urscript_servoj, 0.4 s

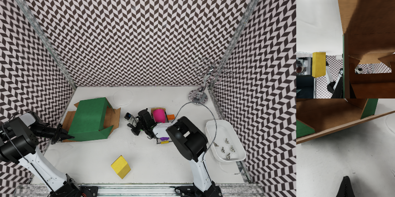R joints 39 121 64 22 -24 -17, 364 78 28, 32 78 -54, 93 -38 1, 0. L joints 40 121 83 -93 42 -33, 264 387 81, 5 -83 -56, 100 3 5, 4. Camera -42 -53 797, 64 0 -77, 0 -100 -1
servoj([0.6796, 2.1183, 1.1099, 0.3906, -0.4135, -0.2992]) # right
rq_move(255) # right
servoj([0.7028, 2.1140, 1.4542, -1.6267, 0.7285, -0.5750]) # left
rq_move(244) # left

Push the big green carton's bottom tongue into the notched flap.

servoj([0.6744, 2.1179, 1.0870, 0.3927, -0.4346, -0.3176]) # right
servoj([0.7067, 2.1320, 1.4660, -1.6617, 0.7546, -0.5800]) # left
rq_move(255) # left
